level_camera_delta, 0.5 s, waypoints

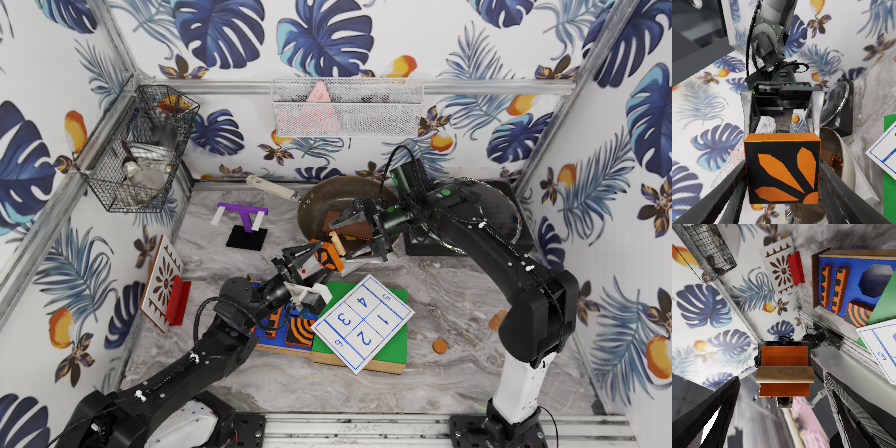R 21 597 431, -92 31 -24, 38 88 -30, 87. L -22 607 394, 79 -15 59, 40 86 -31, 64. Camera 902, 1 78 62, 100 -1 0

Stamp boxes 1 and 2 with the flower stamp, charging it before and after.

R488507499500503497501 L500500500500500500459
